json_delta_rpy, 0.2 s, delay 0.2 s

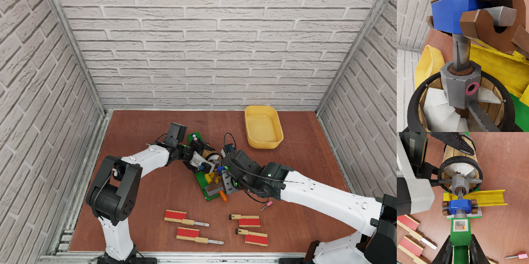R 253 -36 186, 52 27 -81, 37 -93 -7, 22. L 369 25 128, 18 -82 -55, -56 37 -74, 71. Camera -131 70 901, 63 0 -77, 0 -100 0

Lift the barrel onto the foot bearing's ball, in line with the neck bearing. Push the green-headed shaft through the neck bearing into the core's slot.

{"right": {"position": {"x": 2.1, "y": 1.4, "z": 0.2}, "grip": 0.00}, "left": {"grip": 0.32}}
